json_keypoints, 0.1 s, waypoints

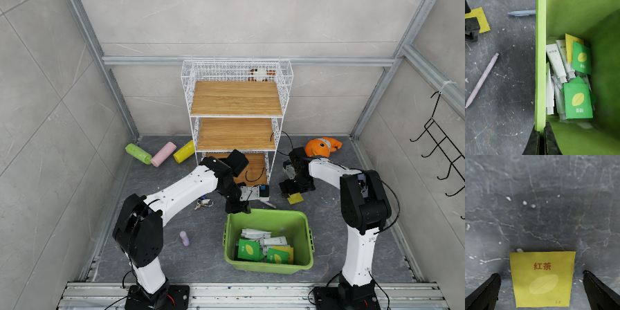R 395 -196 14, 13 5 -99, 31 -95 -1, 87. L 238 13 157, -12 -49 -86, -99 6 11, 3. Camera -129 59 883, 65 1 -76, 1 -100 0
{"right": {"points": [379.0, -202.4, 133.0, 378.3, -145.1, 14.9, 411.0, -246.5, 13.5]}, "left": {"points": [253.4, 71.2, 260.2, 227.1, 13.2, 157.8, 249.8, 11.8, 155.4]}}

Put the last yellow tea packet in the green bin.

{"right": {"points": [374.1, -203.1, 124.7, 371.7, -144.9, 6.8, 406.3, -247.0, 5.0]}, "left": {"points": [252.2, 71.9, 260.4, 228.8, 13.8, 157.6, 248.7, 12.6, 155.7]}}
